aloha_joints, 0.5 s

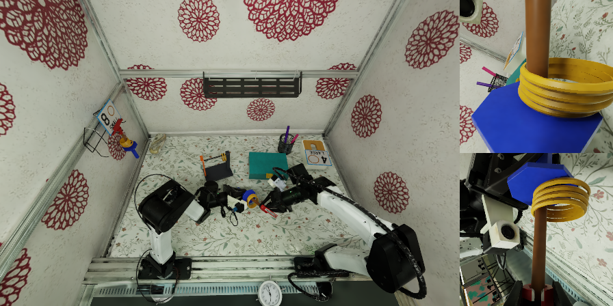R joints 21 73 49 -47 -50 34, 188 -89 168, -7 78 -62, -5 -62 -78, 25. L joints -36 108 29 61 32 67, 286 -12 96, 36 -90 -24, -56 0 -83, 19. Camera -127 54 885, 64 -1 -77, -1 -100 0
[-0.625, 1.886, 0.514, 1.073, 0.554, 1.173, 0.20, 0.375, 1.279, 0.861, -0.819, -0.871, 0.587, 0.26]

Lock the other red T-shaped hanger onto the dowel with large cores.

[-0.640, 1.896, 0.496, 1.175, 0.465, 1.194, 0.00, 0.376, 1.253, 0.833, -0.761, -0.866, 0.623, 0.10]
